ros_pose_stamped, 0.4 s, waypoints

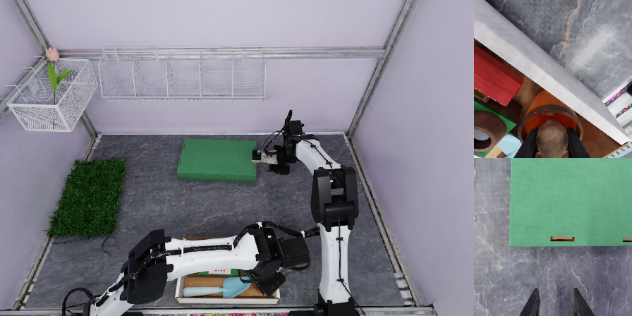R 517 -184 54, 31 44 -84, 95 -5 32, 29. L 100 -131 56, 1 -4 -100, -77 -64 2, 26. Camera -128 -54 864, 65 -1 -76, -1 -100 0
right_pose: {position: {x: 0.5173, y: -0.1842, z: 0.0544}, orientation: {x: -0.670, y: -0.687, z: -0.278, w: 0.047}}
right_gripper: {position: 0.0294}
left_pose: {position: {x: 0.1000, y: -0.1309, z: 0.0565}, orientation: {x: 0.904, y: -0.427, z: 0.014, w: 0.015}}
left_gripper: {position: 0.0256}

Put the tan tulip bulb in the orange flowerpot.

right_pose: {position: {x: 0.5174, y: -0.1842, z: 0.0547}, orientation: {x: -0.669, y: -0.688, z: -0.278, w: 0.048}}
right_gripper: {position: 0.0288}
left_pose: {position: {x: 0.1005, y: -0.1305, z: 0.0505}, orientation: {x: 0.907, y: -0.421, z: 0.008, w: 0.009}}
left_gripper: {position: 0.0190}
